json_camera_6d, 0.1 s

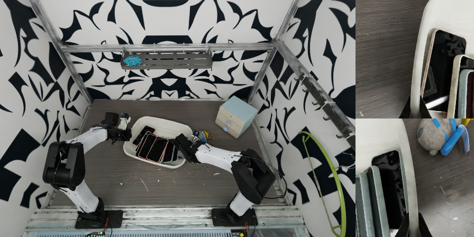R 56 181 911, 1 14 99, 93 37 -7, 8. L -277 101 973, 28 20 94, 95 5 -29, 8. Camera 885, 0 -63 -78
{"right": {"position": [0.056, 0.181, 0.911], "rotation": [0.379, -0.917, 0.126, 0.925, 0.373, -0.066], "gripper": 0.008}, "left": {"position": [-0.277, 0.101, 0.973], "rotation": [0.107, -0.979, 0.175, 0.955, 0.052, -0.293], "gripper": 0.008}}

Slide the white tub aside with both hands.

{"right": {"position": [0.067, 0.189, 0.893], "rotation": [0.260, -0.956, 0.133, 0.965, 0.261, -0.015], "gripper": 0.000}, "left": {"position": [-0.276, 0.131, 0.936], "rotation": [0.086, -0.984, 0.153, 0.967, 0.046, -0.250], "gripper": 0.001}}
